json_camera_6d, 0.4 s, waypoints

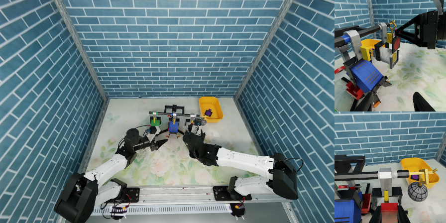R 147 80 769, 10 -62 78, 99 9 -5, 21. L -20 140 768, 90 -21 39, 42 71 -57, 55. Camera 877, 1 -64 -77
{"right": {"position": [0.147, 0.080, 0.769], "rotation": [0.041, -0.782, -0.622, 0.994, 0.094, -0.052], "gripper": 0.021}, "left": {"position": [-0.020, 0.140, 0.768], "rotation": [0.154, -0.675, -0.721, 0.415, 0.707, -0.573], "gripper": 0.055}}

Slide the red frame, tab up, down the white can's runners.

{"right": {"position": [0.143, 0.083, 0.775], "rotation": [0.025, -0.791, -0.612, 0.997, 0.065, -0.042], "gripper": 0.000}, "left": {"position": [-0.020, 0.140, 0.768], "rotation": [0.155, -0.675, -0.721, 0.414, 0.707, -0.573], "gripper": 0.055}}
